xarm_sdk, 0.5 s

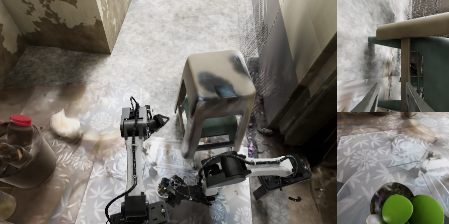R 128 170 139, 49 64 -59, 80 -60 2, 84. L 476 74 173, 34 -82 -46, -10 -52 85, 43. Camera -163 238 1264, 53 -15 -84, -27 -96 0
right.set_servo_cartesian([128.3, 170.1, 138.7, 178.2, -54.0, 54.7])
right.set_gripper_position(762)
left.set_servo_cartesian([475.5, 74.2, 172.6, 118.7, -15.0, 14.5])
left.set_gripper_position(385)

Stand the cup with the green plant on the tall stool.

right.set_servo_cartesian([132.9, 168.6, 145.5, 178.9, -54.6, 53.2])
right.set_gripper_position(694)
left.set_servo_cartesian([475.7, 74.4, 172.5, 118.8, -15.0, 14.6])
left.set_gripper_position(383)
